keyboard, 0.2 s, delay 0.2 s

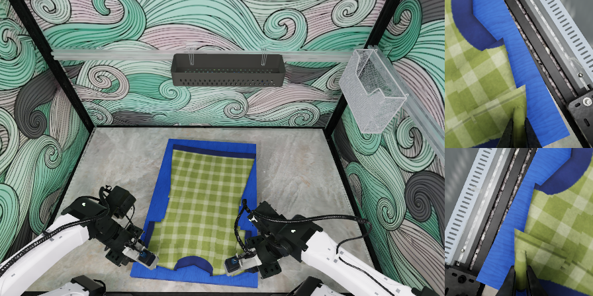R 75 760 201, -45 88 -12, -35 -5 93, 11. L -218 760 225, 45 87 -18, -48 7 -87, 11. Camera 885, 1 77 64, 100 -1 0

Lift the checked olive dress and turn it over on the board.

R> d1 x11 L> a1 x11
